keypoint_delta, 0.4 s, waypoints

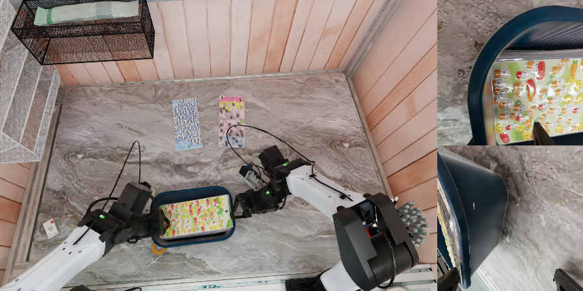R 67 811 171, -59 76 -28, 71 65 27, 90. L -178 807 135, 33 93 15, 93 -35 12, 42. Camera 861, -1 90 44, 100 1 0

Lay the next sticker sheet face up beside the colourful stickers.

R496500499488478500483497498 L500499501505498502497502501
